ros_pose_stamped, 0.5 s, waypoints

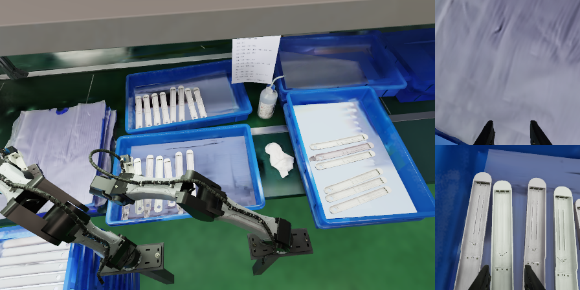R 273 247 60, 66 5 -75, 10 -99 3, 35. L 258 555 165, 43 21 -88, 46 -89 1, 36. Camera -170 -40 939, 54 -4 -84, -10 -100 -2
right_pose: {position: {x: 0.2732, y: 0.2473, z: 0.0601}, orientation: {x: -0.935, y: -0.052, z: -0.351, w: 0.005}}
right_gripper: {position: 0.0346}
left_pose: {position: {x: 0.2584, y: 0.5550, z: 0.1648}, orientation: {x: -0.941, y: -0.231, z: -0.242, w: 0.052}}
left_gripper: {position: 0.0358}

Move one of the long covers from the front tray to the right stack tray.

right_pose: {position: {x: 0.2745, y: 0.2511, z: 0.0370}, orientation: {x: -0.935, y: -0.051, z: -0.351, w: 0.008}}
left_pose: {position: {x: 0.2585, y: 0.5548, z: 0.1650}, orientation: {x: -0.941, y: -0.231, z: -0.243, w: 0.053}}
left_gripper: {position: 0.0348}
